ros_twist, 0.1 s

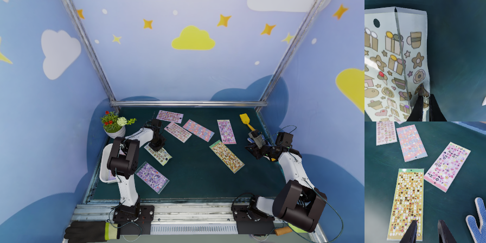R 304 -322 151, 61 44 -66, 58 -82 -1, 28. L 374 194 23, 16 -17 -97, 70 -68 24, 9. Camera -123 65 893, 64 -1 -77, 0 -100 1

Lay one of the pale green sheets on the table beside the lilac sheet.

right_twist: {linear: {x: 0.000, y: 0.000, z: 0.000}, angular: {x: 0.00, y: 0.00, z: 0.00}}
right_gripper: {position: 0.028}
left_twist: {linear: {x: 0.015, y: -0.021, z: -0.003}, angular: {x: 0.02, y: 0.02, z: -0.05}}
left_gripper: {position: 0.022}
